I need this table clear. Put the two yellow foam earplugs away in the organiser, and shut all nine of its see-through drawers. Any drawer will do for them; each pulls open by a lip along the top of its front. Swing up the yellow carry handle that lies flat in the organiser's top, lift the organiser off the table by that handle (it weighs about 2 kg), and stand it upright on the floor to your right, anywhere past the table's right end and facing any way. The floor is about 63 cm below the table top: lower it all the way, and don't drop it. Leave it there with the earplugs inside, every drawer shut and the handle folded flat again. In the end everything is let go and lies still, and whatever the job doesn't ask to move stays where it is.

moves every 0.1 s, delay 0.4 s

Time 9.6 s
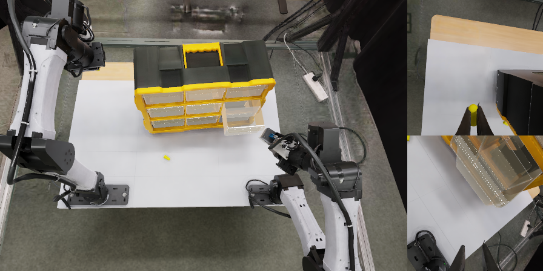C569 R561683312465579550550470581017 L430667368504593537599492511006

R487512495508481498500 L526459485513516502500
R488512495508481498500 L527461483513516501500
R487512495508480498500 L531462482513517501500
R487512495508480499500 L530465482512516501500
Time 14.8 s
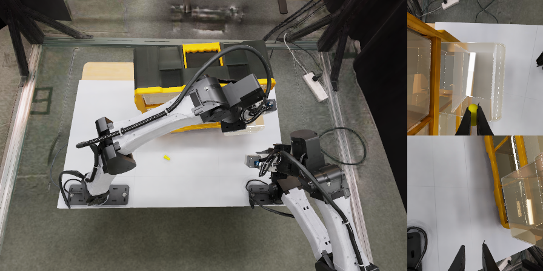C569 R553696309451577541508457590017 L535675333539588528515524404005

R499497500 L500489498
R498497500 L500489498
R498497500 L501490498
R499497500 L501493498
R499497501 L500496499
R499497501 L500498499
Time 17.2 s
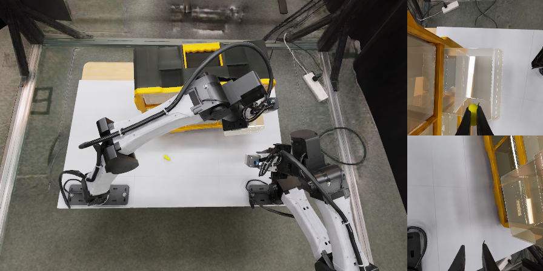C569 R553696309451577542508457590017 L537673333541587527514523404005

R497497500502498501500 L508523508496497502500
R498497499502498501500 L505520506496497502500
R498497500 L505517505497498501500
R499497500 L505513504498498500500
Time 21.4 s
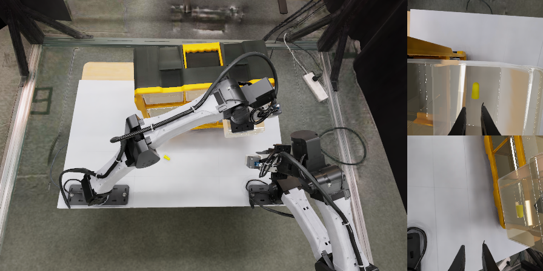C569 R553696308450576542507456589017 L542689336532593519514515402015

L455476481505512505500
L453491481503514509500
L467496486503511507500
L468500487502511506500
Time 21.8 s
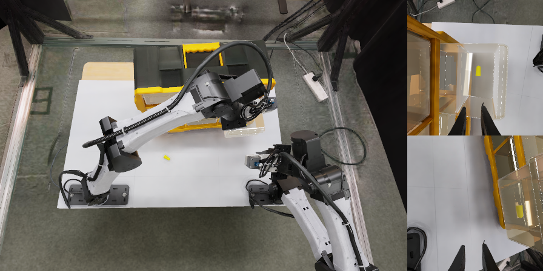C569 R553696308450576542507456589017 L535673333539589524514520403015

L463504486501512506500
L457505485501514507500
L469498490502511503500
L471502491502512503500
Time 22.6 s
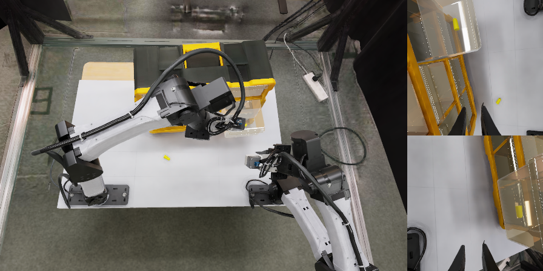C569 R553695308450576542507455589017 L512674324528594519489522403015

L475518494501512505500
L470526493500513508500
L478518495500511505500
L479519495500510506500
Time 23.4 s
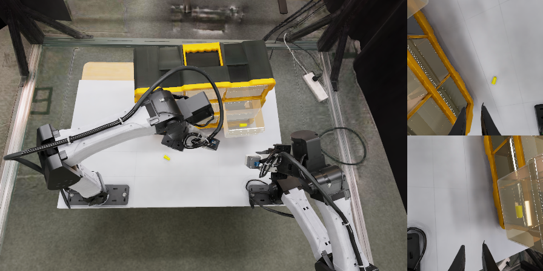C569 R553695308450576542507455589017 L494690319513598512465515408015

L479524495499510507500
L475530494498510509500
L480521496499508507500
L485518499500506504500
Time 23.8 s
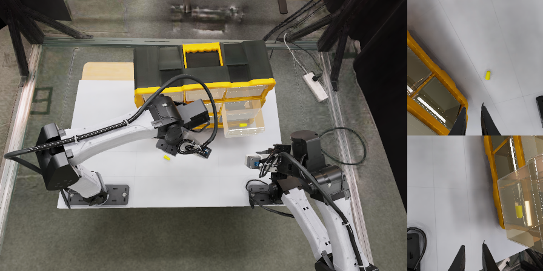C569 R553695308450576542507455589017 L489698318504600507457508410015

L489519501501505503500
L489519500500504503500
L489517500500503503500
L490515500500503502500
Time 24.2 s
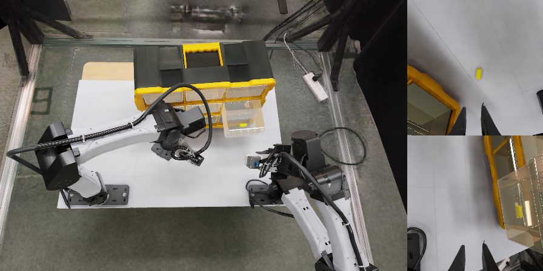C569 R553695308450576542507455589017 L483708316496600503449501414015

L491514500500502503500
L492512499500502503500
L492511500501502502500
L492513500500502503500
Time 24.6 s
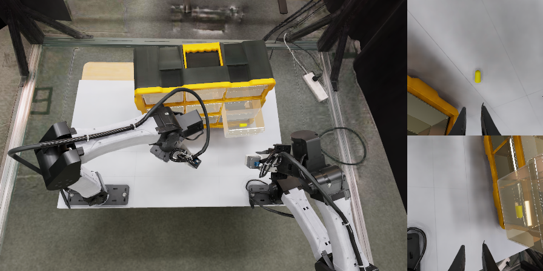C569 R553695308450576542507455589017 L481712316495600503447500415015

L491513500500502503500
L493509500500502503500
L493507499
L494505500
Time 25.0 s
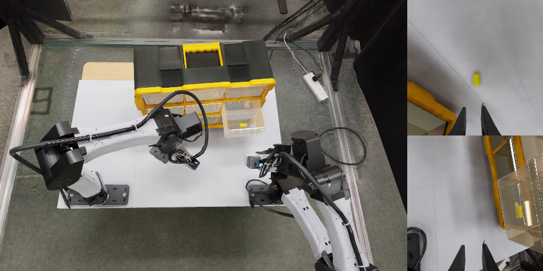C569 R553695308450576542507455589017 L480716316494600503446499416015

L494504500
L494504500
L494504500
L494504500
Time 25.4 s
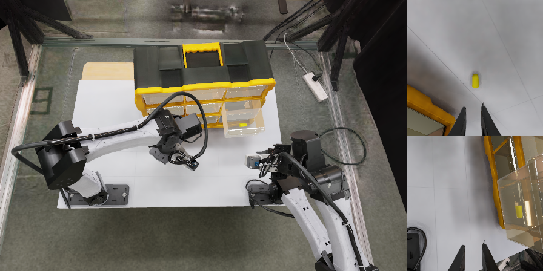C569 R553695308450576542507455589017 L480718316493600503445498416015

L494504500
L495504500
L497502500
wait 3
L501512499501500499519
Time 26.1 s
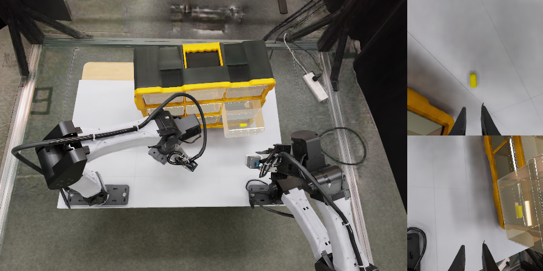C569 R553695308450576542507455589017 L479718315491600503444498417015

L503521498500500499519
L501524496500500501509
L501516496
L500513497
L501512498
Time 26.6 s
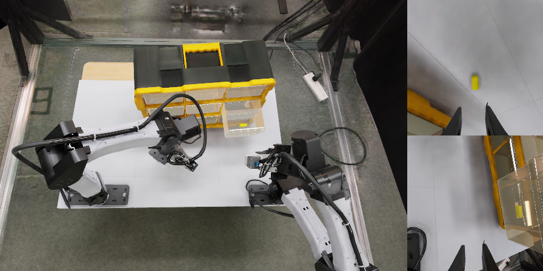C569 R553695308450576542507455589017 L479721316493600504444499417029

L500513497
L499511497
L500510497
L500509497
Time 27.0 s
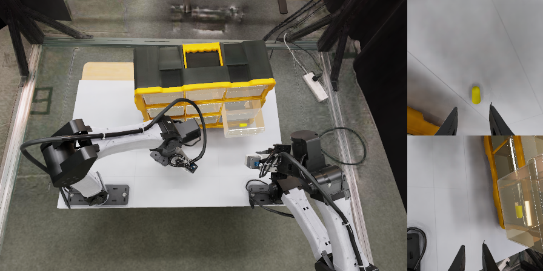C569 R553695309450576542507455589017 L479726316492600504444499417033

L500509497
L500509498
L500506498
L500503498
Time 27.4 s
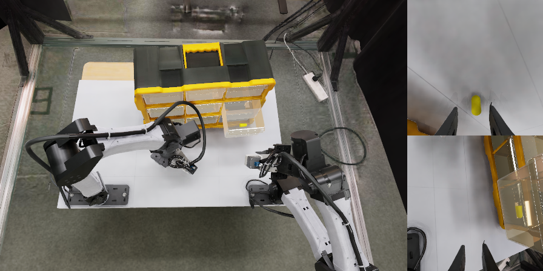C569 R553695309450576542507455589017 L479730316492600504444499417033

L500503497
L500503497
L500503497
L499503497
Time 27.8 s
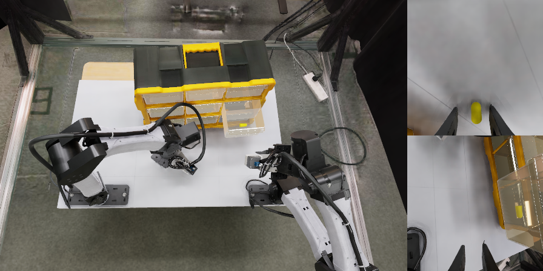C569 R553695309450576542507455589017 L479732316492600504444499417033

L499503497
L499503497
L500503497
L499503497
L499503497
L499503497
L499503497
L499503497
L500503497
L500503497499499501474
L499503497499499501474
L502503499500499500488
L502503500
L502503500
L502503499
L505482499
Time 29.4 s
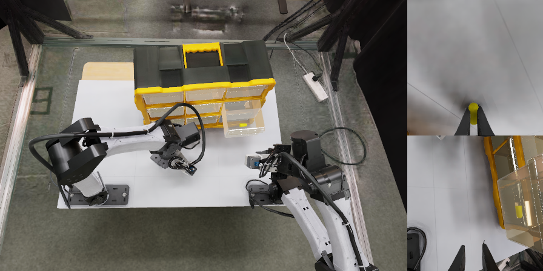C569 R553695309450576542507455589017 L478732315492600502444497417006

L507461500501499499500
L520443504504496493500
L534432510508492484500
L538429509510489480500
L536430507509487479500
L533431504507485479500
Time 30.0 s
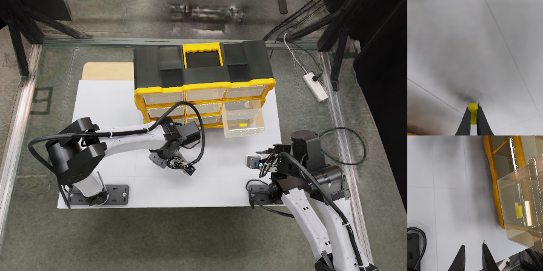C569 R553695309450576542507455589017 L477728315487599501445493417006

L530431502506484478500
L530429499506483478500
L530427496505483478500
L535431495504481480500
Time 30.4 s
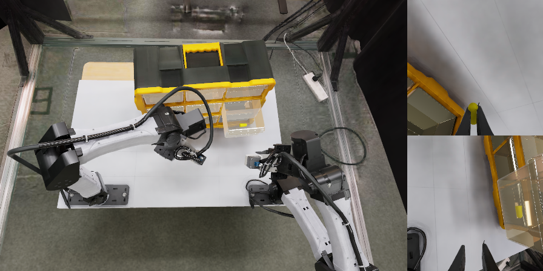C569 R553695309450576542507455589017 L486711318500600508451507413006

L539435495503480482500
L542449500500481485500
L541466506498483488500
L537476508497485490500
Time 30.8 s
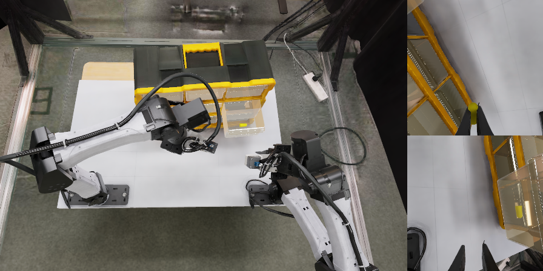C569 R553695309450576542507455589017 L496689319519597516469521407006

L537477509497487489500
L538476511496488488500
L537478511496489488500
L537484513495490489500
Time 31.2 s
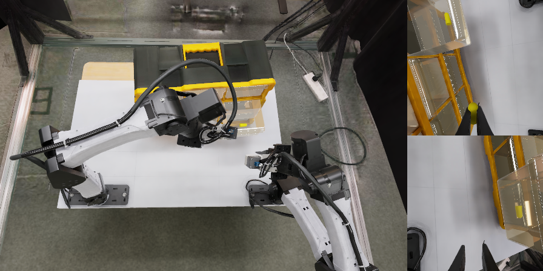C569 R553695309450576542507455589017 L509675320530593521488526404006

L538488515493490488500
L536490517493490488500
L531504513493492492500
L528515510493494495500
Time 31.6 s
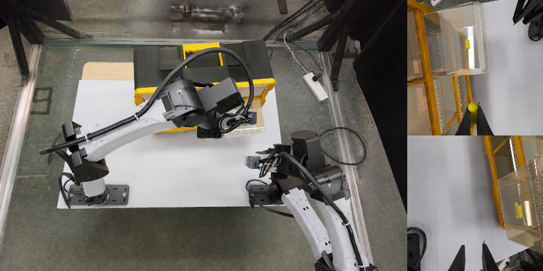C569 R553695309450576542507455589017 L521670325536590524501525403006

L525519507493495496500
L517510504495497496500
L509498500497498496500
L511504500496498498500
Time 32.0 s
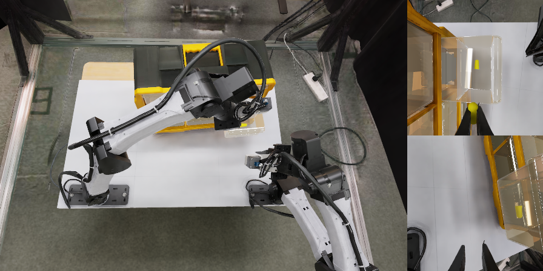C569 R553695309450576542507455589017 L531670331541588523510521403006

L515516503495498501500
L513517502495498502500
L511521502495498503500
L511515501495498501500
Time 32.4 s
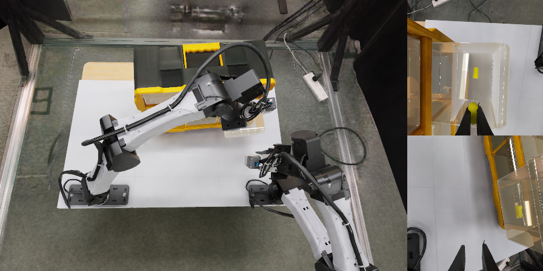C569 R553695309450576542507455589017 L536677333540590520513516402006

L512512501496498499500
L509507501496498499500
L508506501497498499500
L508505501498498498500
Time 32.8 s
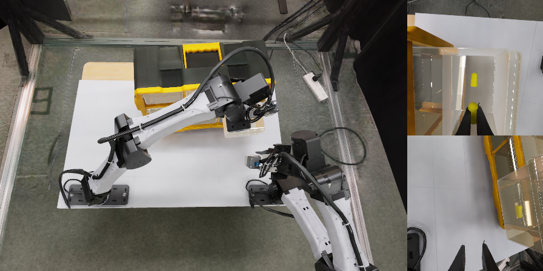C569 R553695309450576542507455589017 L540686334534592517513513402006

L507505500498499498500
L507505500498499498500
L505509499497499500500
L506512499497499500500
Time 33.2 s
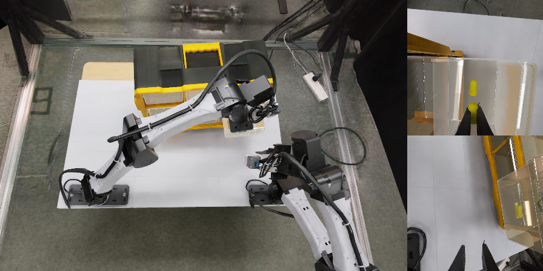C569 R553695309450576542507455589017 L542690335532593515514512402006

L506513500497499500500
L506510499497499500500
L504508499497498500500
L503505499497498500500
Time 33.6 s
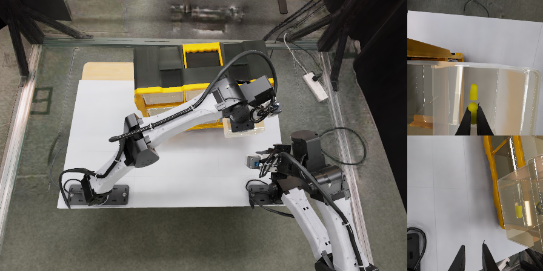C569 R553695309450576542507455589017 L543691336533593516514511402006

L503500498
L503497498
L503495499499499497500
L503495499499499497500
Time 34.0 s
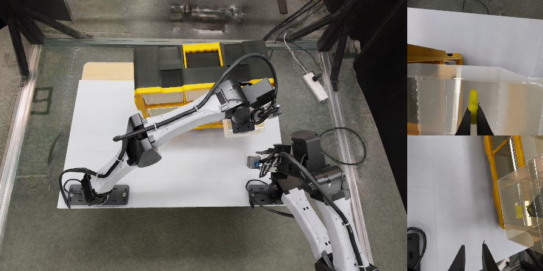C569 R553695309450576542507455589017 L544695336532594515514511402006

L503495498
L501495498
L501495498
L501495498
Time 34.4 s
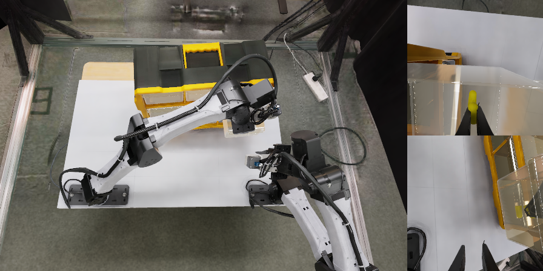C569 R553695309450576542507455589017 L544696336531594514514510402006

L501494498
L502493498
L502493498
L502493498499499498511
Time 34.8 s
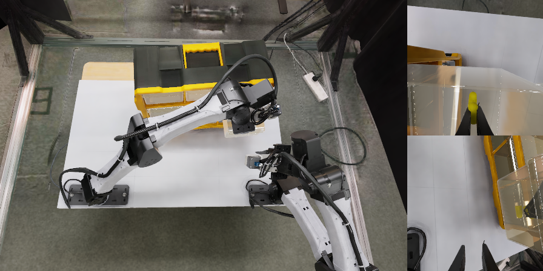C569 R553695309450576542507455589017 L544696336531594514514510402006

L502493498499499498511
L502493498499499498506
L502493498499499497500
L502493498
L502493497
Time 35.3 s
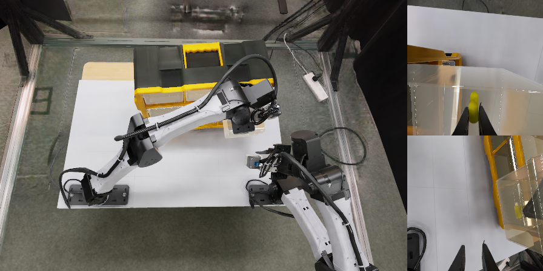C569 R553695309450576542507455589017 L544696336531594514514510402012

L502493497
L502493498
L497480496499499497500
L492467493500500495500
L489454492502500492500
L485442491504500490500
R492497507505496502500 L481430489506500488500
R484493515511491504500 L481427490507501486500
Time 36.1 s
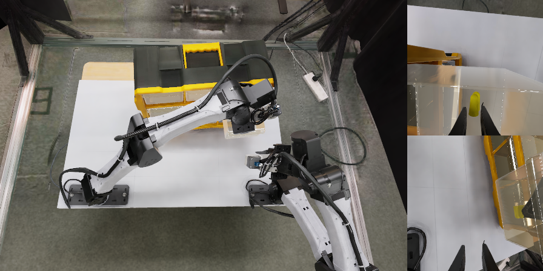C569 R553695309450576542507455589017 L544696336531594514514510402014

R482495515512490504500 L481435491507501488500
R484504510508490502500 L483442492506501489500
R485509508506490501500 L483445493506501490500
R490511504503492500500 L486457494504501493500
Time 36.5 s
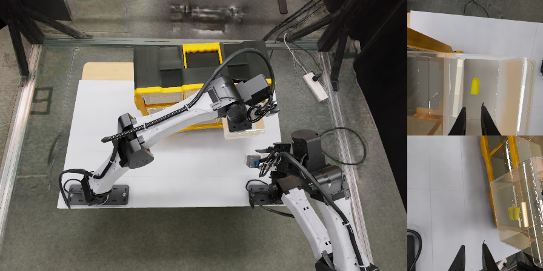C569 R551693311447572545506450586017 L540685334536592516515512402015

R494513506500496500500 L484453498505501491500
R496514510499500501500 L484445502507500487500
R497515515498503501500 L479435503509500484500
R499518510496503500500 L482442501508500485500
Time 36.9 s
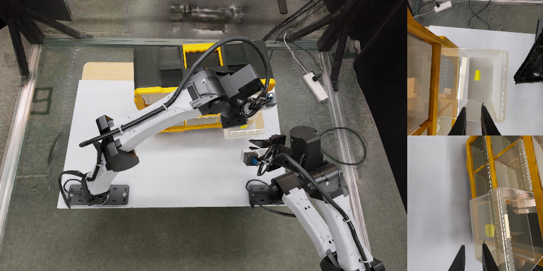C569 R546689316440562551502438579017 L536672333544588520515515402015

R499518512495504500500 L478451506506501486500
R500517515495505501500 L477461513504501488500
R500517519496507501500 L473463518502502488500
R501517513495506500500 L481468508502503490500
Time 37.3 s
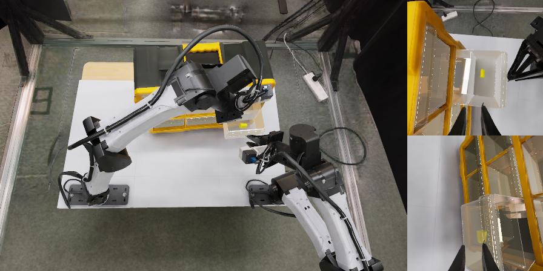C569 R544688320437557553502433574017 L532661334551582525517518403015

R501517512495506500500 L481471508501505490500
R501517515496507501500 L479475513500507490500
R501517519496508501500 L474476522500507489500
R502518513495507500500 L481478513500507490500
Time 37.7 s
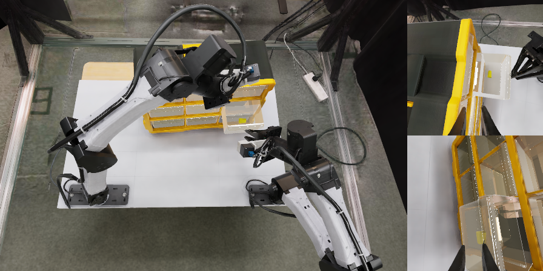C569 R543688325437554556506432573017 L525651341558576530522521405015

R502518513496507500500 L483477508502508490500
R502518515497507500500 L482475510504507489500
R502518518497508501500 L476474518505506489500
R502518513495507500500 L481476510504506491500
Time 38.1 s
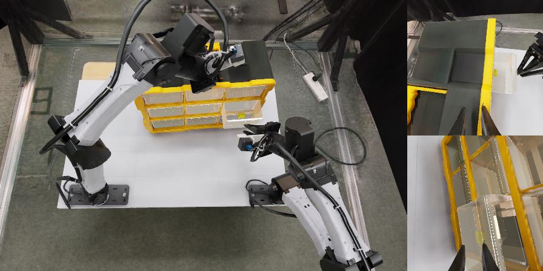C569 R542688329438551560512431571017 L518648351563572529523519404015

R503519513495507500500 L482476509506506491500
R502518515496507500500 L482475512508506491500
R502518518497508500500 L475475519510504491500
R503519513496507500500 L481477510508504492500
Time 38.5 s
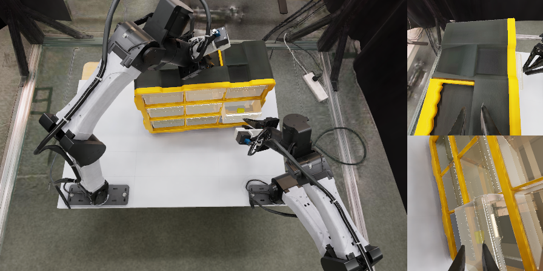C569 R542687334439548563516429569017 L513646359568567529522519404015

R503519512497507500500 L482479508508504493500
R502519514497507500500 L481479510510505493500
R502519517497508500500 L475479517511504493500
R503519512496507500500 L480480509509504495500
